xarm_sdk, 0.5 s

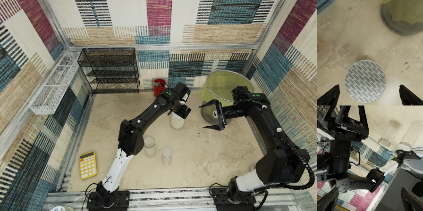R 282 -160 295, 9 90 -42, -83 -16 -53, 94. L 424 -77 160, 35 -33 -88, -68 -74 1, 93. Camera -120 56 885, 63 -1 -78, -3 -100 -1
right.set_servo_cartesian([281.9, -159.5, 295.0, -128.0, 47.2, -35.7])
right.set_gripper_position(848)
left.set_servo_cartesian([424.0, -77.1, 160.1, 179.2, -28.6, -42.2])
left.set_gripper_position(840)

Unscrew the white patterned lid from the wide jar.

right.set_servo_cartesian([281.8, -159.5, 295.1, -127.9, 47.3, -35.6])
right.set_gripper_position(850)
left.set_servo_cartesian([427.8, -78.2, 159.1, 179.5, -29.1, -41.8])
left.set_gripper_position(847)
